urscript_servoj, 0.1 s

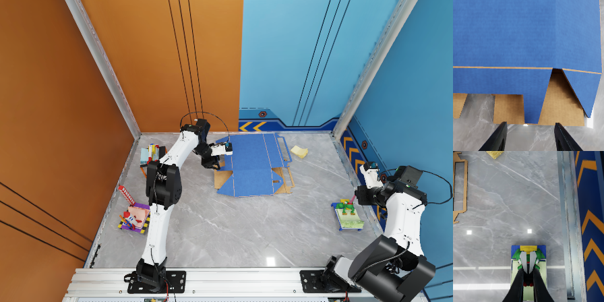R joints -40 70 58 -50 -21 -34, 262 -446 159, 56 0 -83, -1 -100 0, 12. L joints -16 135 125 -70 26 69, 461 99 92, 3 -47 -88, -100 -5 -1, 50. Camera -135 49 875, 65 1 -76, 0 -100 -1
servoj([-0.6937, 1.2256, 1.0158, -0.8687, -0.3643, -0.5932]) # right
rq_move(223) # right
servoj([-0.2792, 2.3554, 2.1862, -1.2179, 0.4568, 1.1977]) # left
rq_move(118) # left

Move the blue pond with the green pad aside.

servoj([-0.7000, 1.2133, 1.0050, -0.8522, -0.3857, -0.5991]) # right
rq_move(255) # right
rq_move(115) # left
